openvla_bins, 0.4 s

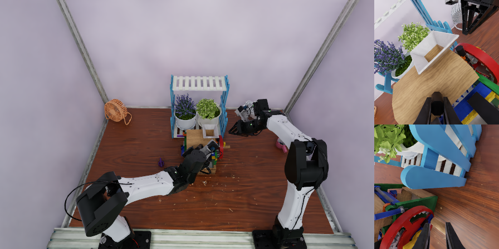R 227 39 939, -62 27 73, 78 17 60, 21. L 61 103 824, 32 -46 83, 71 69 11, 16. Camera 882, 0 -63 -77

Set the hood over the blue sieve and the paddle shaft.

128 128 128 128 128 128 57 128 129 127 128 127 129 0
